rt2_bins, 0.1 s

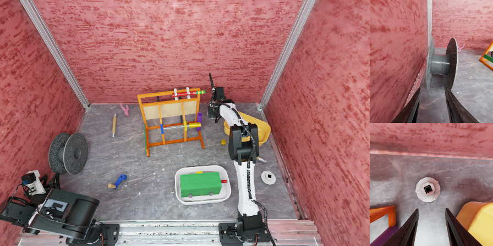R 601 -247 74, 56 -3 -83, 4 -100 6, 48. L 191 493 138, 97 14 -20, 14 -99 3, 44. Camera -131 -60 883, 63 -1 -77, -1 -100 0

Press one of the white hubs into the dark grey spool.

0 130 128 126 128 127 127 121 131 130 128 129 128 127 116
